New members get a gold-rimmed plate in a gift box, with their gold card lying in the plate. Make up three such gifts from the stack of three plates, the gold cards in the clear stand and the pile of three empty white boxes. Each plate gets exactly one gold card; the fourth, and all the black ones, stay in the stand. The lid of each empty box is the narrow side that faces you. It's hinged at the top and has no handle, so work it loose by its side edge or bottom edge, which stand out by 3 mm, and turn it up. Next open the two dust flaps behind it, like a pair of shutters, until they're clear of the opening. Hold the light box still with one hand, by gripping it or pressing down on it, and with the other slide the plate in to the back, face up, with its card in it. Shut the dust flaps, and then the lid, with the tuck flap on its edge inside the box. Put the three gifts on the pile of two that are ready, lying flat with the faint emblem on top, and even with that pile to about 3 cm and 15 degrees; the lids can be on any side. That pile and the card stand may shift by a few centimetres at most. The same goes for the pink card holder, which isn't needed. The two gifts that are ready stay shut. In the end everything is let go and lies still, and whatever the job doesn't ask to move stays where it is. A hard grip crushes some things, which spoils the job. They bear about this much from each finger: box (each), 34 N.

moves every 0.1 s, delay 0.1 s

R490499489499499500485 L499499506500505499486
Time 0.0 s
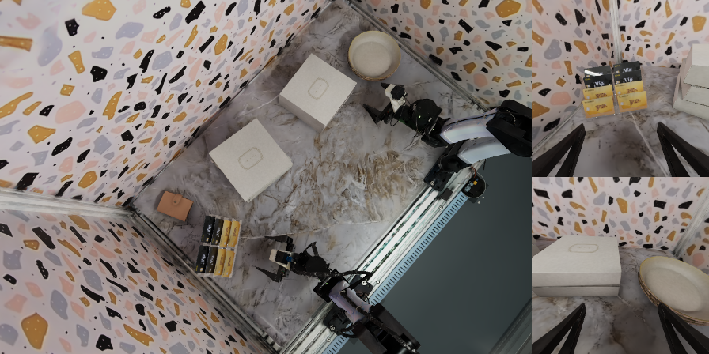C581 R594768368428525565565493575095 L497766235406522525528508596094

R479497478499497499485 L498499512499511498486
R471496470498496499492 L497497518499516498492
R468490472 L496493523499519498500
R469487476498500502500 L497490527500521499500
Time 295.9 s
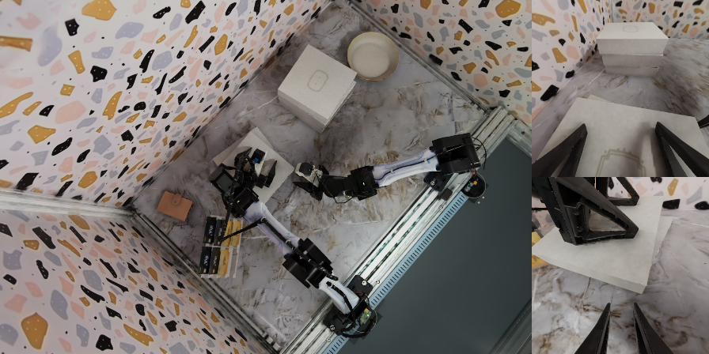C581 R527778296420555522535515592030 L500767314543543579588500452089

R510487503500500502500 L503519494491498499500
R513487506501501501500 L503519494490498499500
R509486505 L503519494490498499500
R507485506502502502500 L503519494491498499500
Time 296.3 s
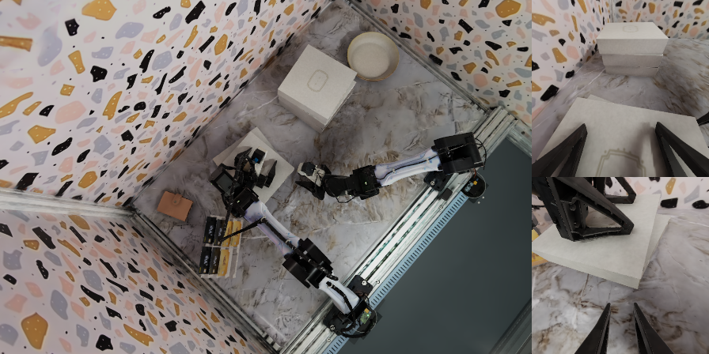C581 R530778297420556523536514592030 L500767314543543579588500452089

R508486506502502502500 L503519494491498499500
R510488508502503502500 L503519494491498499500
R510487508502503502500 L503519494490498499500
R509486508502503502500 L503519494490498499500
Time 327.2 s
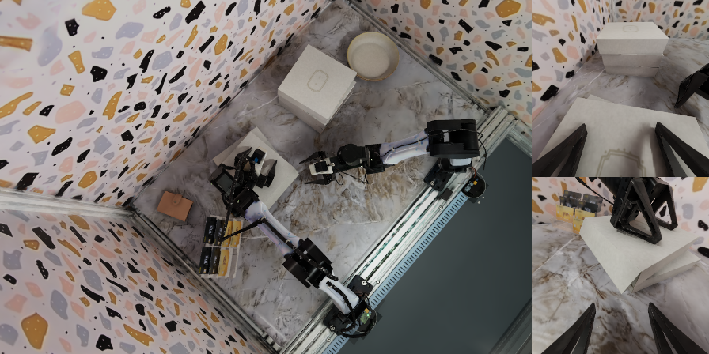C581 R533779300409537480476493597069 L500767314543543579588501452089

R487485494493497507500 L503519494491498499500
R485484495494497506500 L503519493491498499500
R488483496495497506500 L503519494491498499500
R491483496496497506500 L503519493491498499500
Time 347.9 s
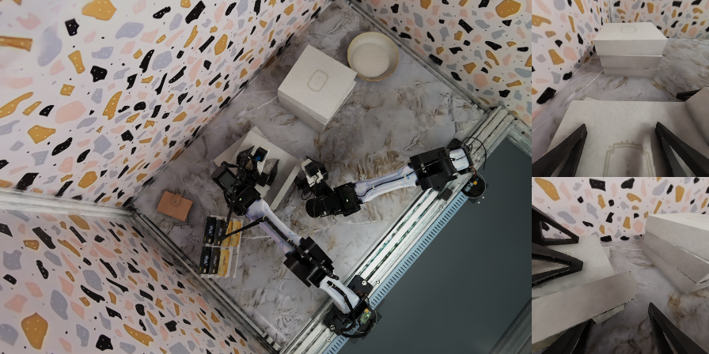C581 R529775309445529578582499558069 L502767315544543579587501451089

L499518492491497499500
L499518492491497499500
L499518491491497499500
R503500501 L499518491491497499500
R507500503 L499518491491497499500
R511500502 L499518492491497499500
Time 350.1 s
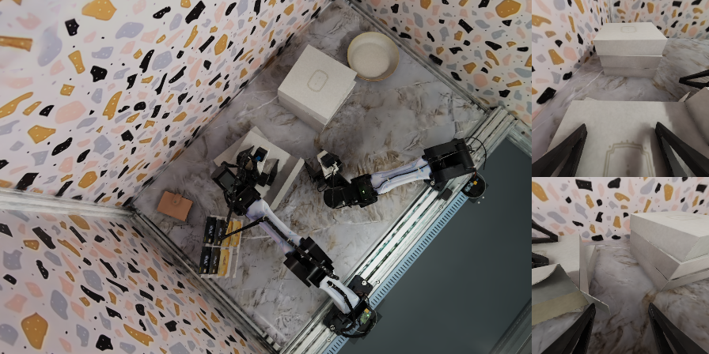C581 R542774314443530577580500559069 L502767315544543579587501451089

R504493465501484499500 L499518492491497499500
R496502469502479498500 L499518492491497499500
R487506470502475498500 L499518492491497499500
R482503468501473499500 L499518491491497499500
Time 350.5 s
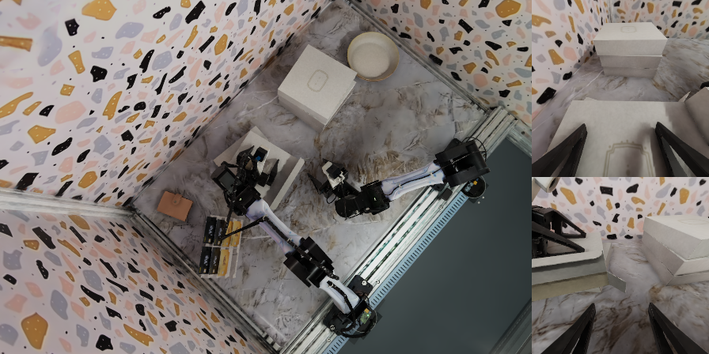C581 R543773303431531565568499573069 L502767315544543579587501451089

R479498465500472501500 L499518491491497499500
R478496464499471502500 L499518491491497499500
R479497462499470502500 L499518492491497500500
R480498461499470502500 L499518492491497499500
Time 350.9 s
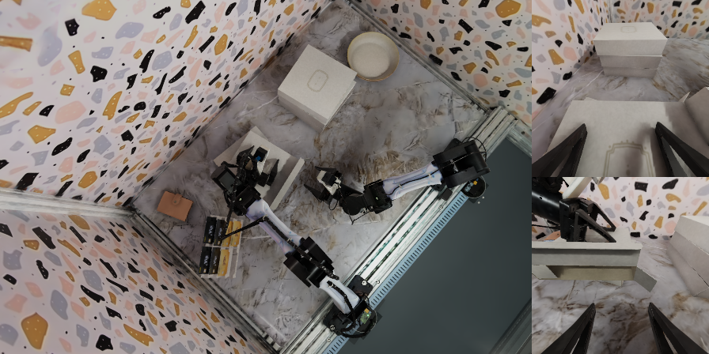C581 R538773295416532545547499588069 L502767315544543579587501451089

R480499461499470502500 L499518491491497499500
R480500461500470502500 L499518491491497499500
R481504461500469501500 L499518491491497499500
R478507462500470501500 L499518491491497499500
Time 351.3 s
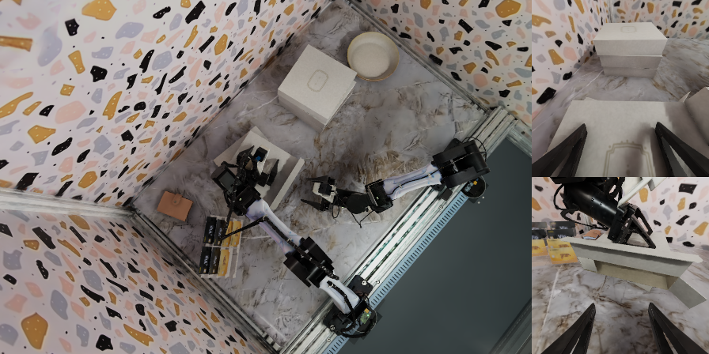C581 R533771283407531518519500598069 L502767315544543579587501451089

R475509465500472501500 L499518491491497499500
R478508474500479501500 L499518492491497499500
R477506480500486501500 L499518492491497499500
R477505486499492501500 L499518492491497499500
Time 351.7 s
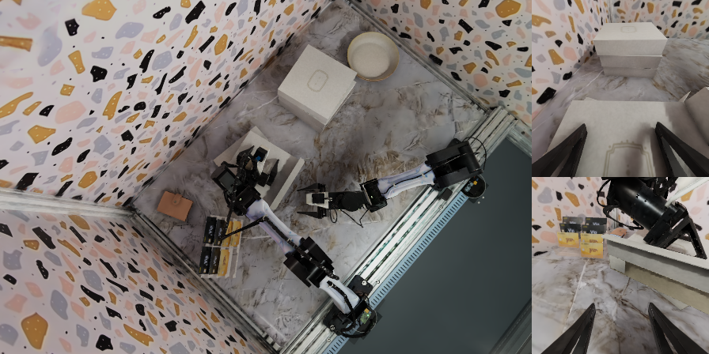C581 R527772274405531498498500600069 L502767315544543579587501451089

R475506490500495501500 L499518491491497500500
R480512495500497499500 L499518491491497499500
R484515499 L499518491491497499500
R486516500 L499518491491497499500
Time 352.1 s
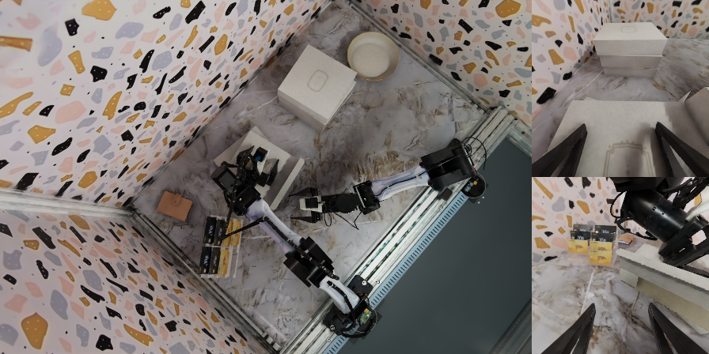C581 R521770271404528494494501600069 L502767315544543579587501451089

R487515501 L499518491491497499500
R487514501 L499518492491497499500
R487514502 L499518492491497500500
R487515502 L499518492491497499500
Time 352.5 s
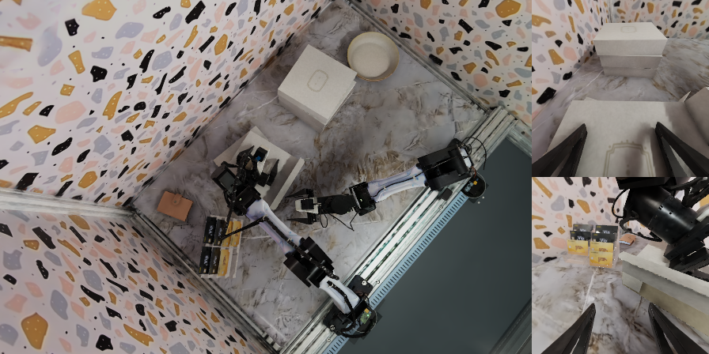C581 R518771270404529494494501600069 L502767315544543579587501451089

R490515503 L499518491491497499500
R493515504 L498518491491497499500
R495515505 L499518491491497499500
R495514505 L499518492491497499500
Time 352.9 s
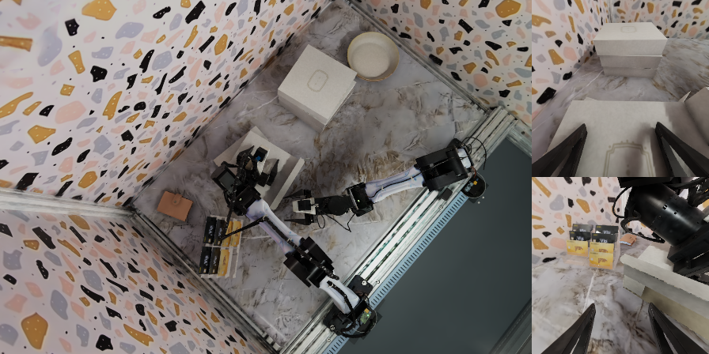C581 R516771269405529494493501600069 L502767315544543579587501451090

R496512504 L499518492491497499500
R498507502 L499518492491497499500
L499518491491497499500
R499497498 L499518491491497499500
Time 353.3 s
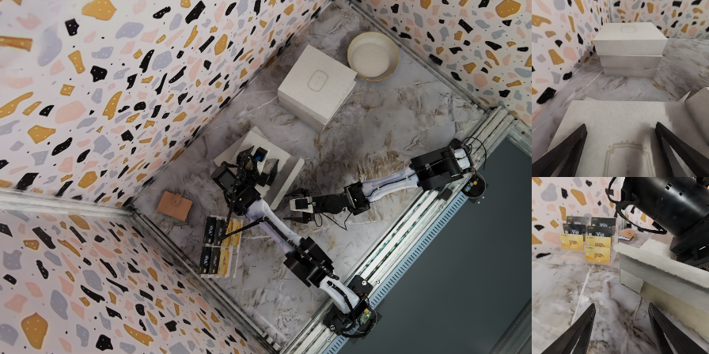C581 R516775271405532494494500600069 L502767315544543579587501451090

R499497499 L499518491491497499500
R499498499 L499518491491497499500
L499518492491497499500
L499518492491497499500
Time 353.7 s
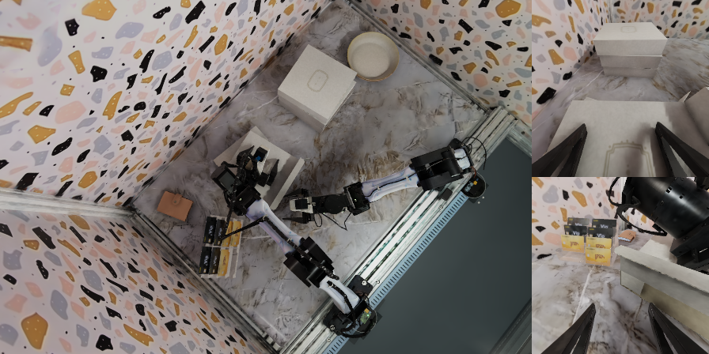C581 R515774271405531494494500600069 L502767315544543579587501451090

L499518492491497499500
L499518491491497499500
R496500502 L499518491491497499500
R492501504 L499518491491497499500
R488501506 L499518492491497499500
R487503509 L499518491491497499500
R488504509501501499500 L499518491491497499500
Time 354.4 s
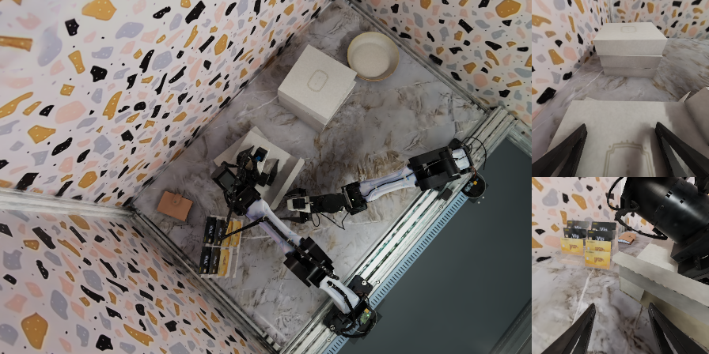C581 R512773272405529494494501600069 L502767315544543579587501451090

R489506508 L499518491491497499500
R491506502 L499518492491497499500
R492504498 L499518492491497499500
R493501495 L499518491491497499500
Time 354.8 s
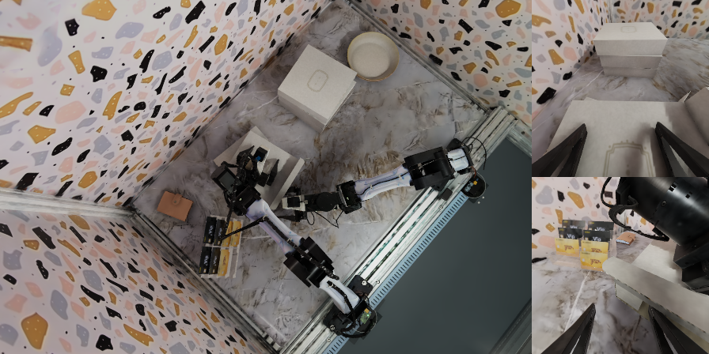C581 R509775272405531493493500600069 L502767315544543579587501451090

R493498493 L499518491491497499500
R493496491 L499518491491497499500
R493495489 L499518492491497499500
R495494492 L499518492491497499500
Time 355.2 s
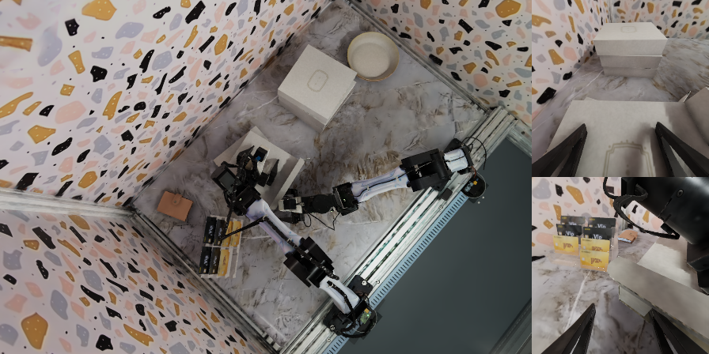C581 R507777270406532493492500600069 L502767315544543579587501451090

R497494496 L499518491491497499500
R502494496 L499518491491497499500
R505495495 L499518491491497499500
R508495494 L499518492491497499500
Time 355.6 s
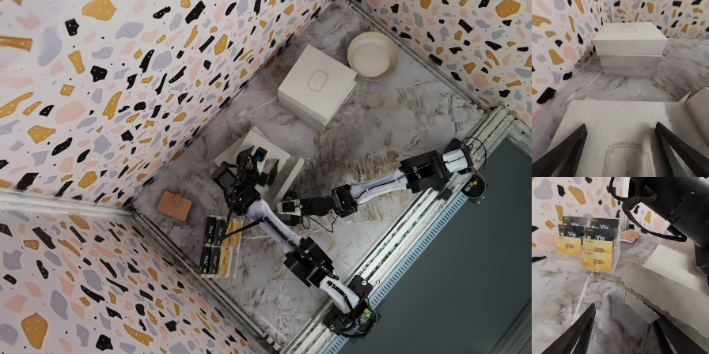C581 R506776269405532494493499600069 L502767315544543579587501451090

R510494492 L499518492491497499500
R512494489 L499518492491497499500
R512494487 L499518491491497499500
R509491485 L499518491491497499500
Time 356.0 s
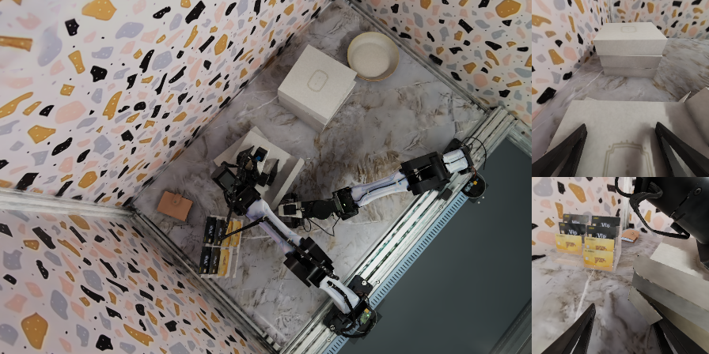C581 R508778266406532494493498600069 L502767315544543579587501451090

R507489484498501502500 L499518491491497499500
R503489484498501502500 L499518491491497499500
R500489483498501502500 L499518492491497499500
R495490484498502502500 L499518492491497499500
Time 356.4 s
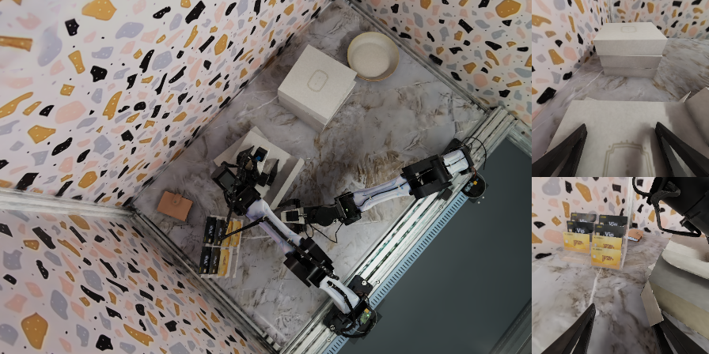C581 R509776261405531494493498600069 L502767315544543579587501451090

R493497485 L499518492491497499500
R493506486 L499518491491497499500
R493513486500501496500 L499518491491497499500
R497512491500501496500 L499518491491497499500
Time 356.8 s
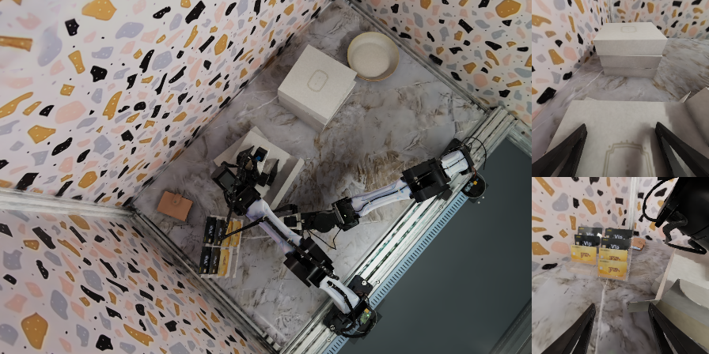C581 R505773257404528494494499600069 L502767315544543579587501451090

R500510495500501496500 L499518492491497499500
R517502498500501497500 L499503492493497500500
R530494497499502497500 L499488492495497501500
R530493497499502497500 L499488492495497501500
